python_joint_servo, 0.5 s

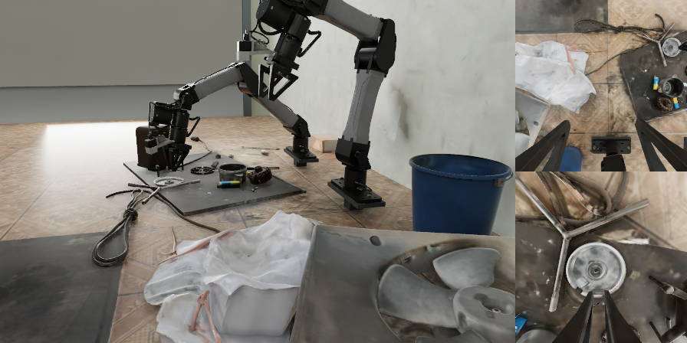R joints 15 141 120 -55 -2 -15, 513 -103 54, 22 10 -97, 49 -87 2, 16. L joints 13 77 98 -85 6 11, 273 296 333, 42 1 -91, 0 -100 0, 92. Camera 506 1255 410, -20 -94 -27, -98 21 0
right.servo_j([0.260, 2.453, 2.095, -0.962, -0.037, -0.260])
right.gripper.move(0.016)
left.servo_j([0.219, 1.351, 1.706, -1.485, 0.099, 0.196])
left.gripper.move(0.092)

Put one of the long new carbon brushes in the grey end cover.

right.servo_j([0.242, 2.480, 2.085, -0.933, -0.056, -0.293])
right.gripper.move(0.000)
